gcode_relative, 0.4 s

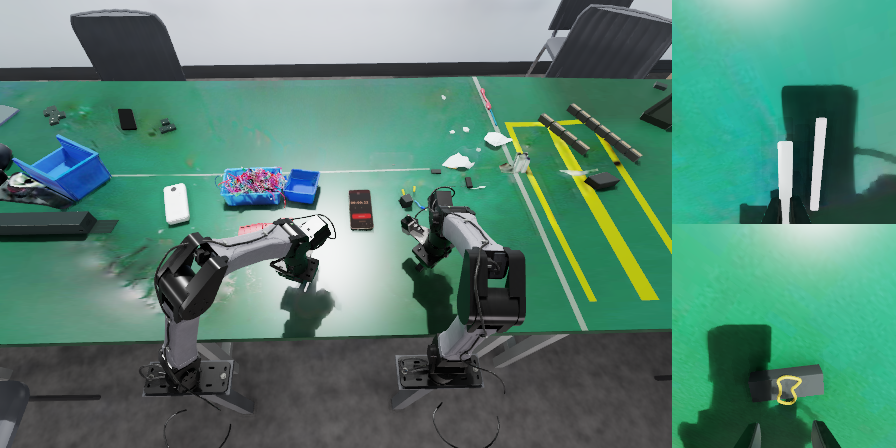R 291 -319 52, 8 0 -100, 61 -79 5, 32. L 252 40 28, 2 -2 -100, -34 -94 1, 6. Camera -164 -46 989, 52 -2 -85, -3 -100 0

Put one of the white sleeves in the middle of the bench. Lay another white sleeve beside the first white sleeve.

T1 G91 G1 X1.8 Y0.1 Z1.0 A-0.1 B-0.3 C0.1 S32.7
T2 G91 G1 X0.3 Y-3.8 Z-4.7 A0.4 B-0.1 C0.6 S2.9
